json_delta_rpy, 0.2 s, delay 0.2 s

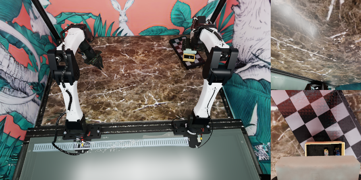R 476 -363 134, 36 -14 -92, -19 -98 7, 79. L 356 202 127, -28 -40 -87, 80 -60 3, 16. Camera -182 27 844, 47 -3 -88, -5 -100 1

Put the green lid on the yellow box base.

{"right": {"position": {"x": -2.3, "y": 0.3, "z": -5.5}, "rotation": {"roll": 0.3, "pitch": 0.5, "yaw": 0.2}, "grip": 0.80}, "left": {"grip": 0.17}}
